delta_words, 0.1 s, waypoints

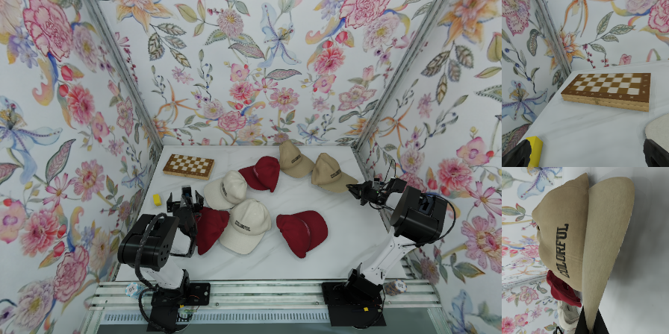R 458 807 556, -57 40 72, 21 92 -34, 3. L -280 753 478, -31 10 95, 92 26 28, 94. Camera 877, 0 77 64, 100 0 0

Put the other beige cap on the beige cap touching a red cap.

R left 4 up 41 away 3 cw 2 tipright 2 close 3
